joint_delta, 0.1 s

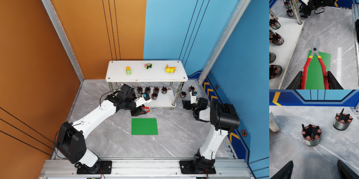R joints -15 115 44 43 -17 -8, 471 -376 33, 89 7 -46, 8 -100 -1, 79. L joints -34 87 73 -37 32 32, 275 8 213, 14 -74 -66, -98 -20 1, 46. Camera -133 65 874, 66 0 -76, 0 -100 0

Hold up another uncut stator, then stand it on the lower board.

R505498508504496496501 L500500500500500500499
